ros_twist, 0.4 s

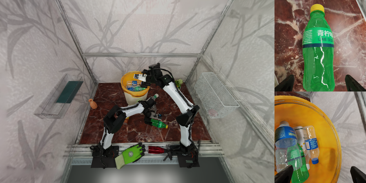R 460 23 347, 63 55 -54, 72 -17 67, 91. L 220 -81 66, -19 -48 -85, -94 34 2, 79. Camera -122 68 888, 64 -1 -77, -1 -100 1

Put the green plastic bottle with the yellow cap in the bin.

right_twist: {linear: {x: -0.024, y: -0.025, z: 0.027}, angular: {x: 0.02, y: 0.00, z: 0.02}}
right_gripper: {position: 0.091}
left_twist: {linear: {x: -0.012, y: -0.029, z: -0.054}, angular: {x: 0.00, y: 0.00, z: -0.01}}
left_gripper: {position: 0.075}
